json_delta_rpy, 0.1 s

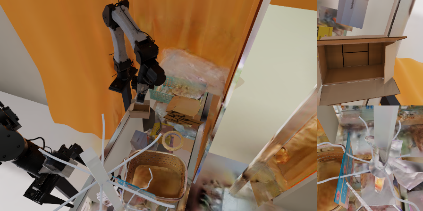R 278 -349 311, 83 3 -55, 3 -100 -1, 95. L 196 135 114, -18 -17 -97, -93 -30 22, 6. Camera 519 -435 820, -24 60 -77, 93 37 0

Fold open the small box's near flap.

{"left": {"position": {"x": 0.4, "y": -3.1, "z": -11.3}, "rotation": {"roll": -0.3, "pitch": 1.1, "yaw": -0.1}, "grip": 0.06}}
